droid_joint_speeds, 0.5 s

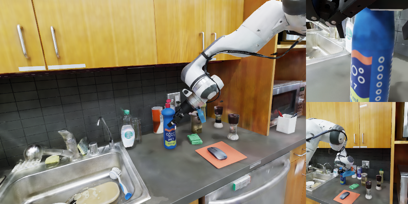R joints -24 30 39 -115 74 163 -117, 671 200 144, 43 62 -65, 81 -58 -2, 87. Camera -21 575 441, 90 -38 -21, -40 -91 -8

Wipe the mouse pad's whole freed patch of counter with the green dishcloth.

[-0.10, -0.32, -0.04, -0.25, -0.13, -0.06, 0.25, 0.00]
